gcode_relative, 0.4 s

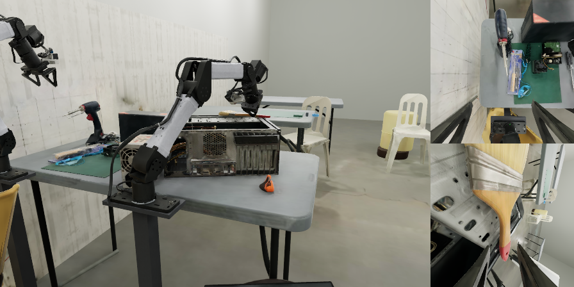R 592 -481 207, 72 4 -69, 69 -10 72, 41. L 270 354 328, 48 0 -88, -1 -100 -1, 92. Camera -613 -773 393, 90 35 -26, 37 -93 0

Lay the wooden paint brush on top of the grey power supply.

T1 G91 G1 X21.3 Y-0.6 Z-20.2 A-0.2 B-0.1 C0.1 S38.8
